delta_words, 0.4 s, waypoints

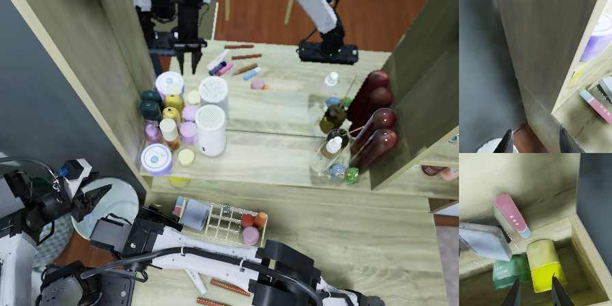R -145 791 184, 3 81 58, -90 -24 37, 27. L -296 748 246, 62 48 63, 71 -1 -70, 41. Camera 896, 1 92 40, 100 -1 0

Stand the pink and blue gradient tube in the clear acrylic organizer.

R right 1 down 54 away 16 tipnear 7 ccw 13 tipright 10 close 1 L right 0 tipaway 0 close 1
